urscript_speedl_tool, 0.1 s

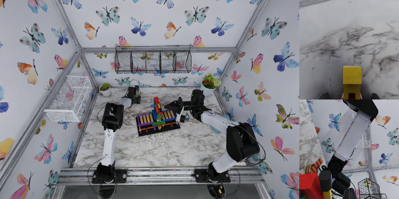R 101 614 439, -100 4 -5, -5 -99 16, 0. L -111 864 711, 18 72 67, 97 0 -25, 47. Camera 881, 0 78 63, 100 0 0

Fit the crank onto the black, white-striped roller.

speedl(in_tool([0.000, 0.000, 0.000, 0.00, 0.00, 0.00]), a=5) # right
rq_move(255) # right
speedl(in_tool([0.000, 0.000, 0.000, 0.00, 0.00, 0.00]), a=5) # left
rq_move(148) # left
